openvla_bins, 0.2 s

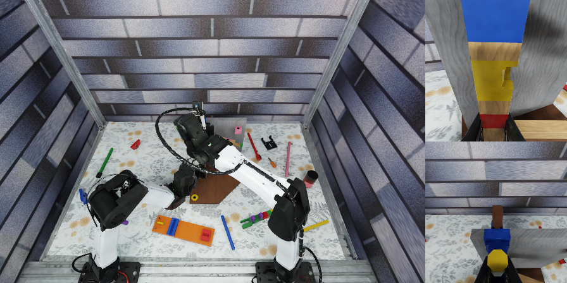R -46 -61 785, 1 -45 89, 100 -1 -1, 18. L -49 66 930, 31 -62 72, 95 24 -20, 24. Camera 875, 0 -64 -77

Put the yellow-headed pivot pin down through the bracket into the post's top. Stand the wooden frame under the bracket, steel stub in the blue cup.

128 130 131 128 128 128 0 128 128 128 128 128 128 0
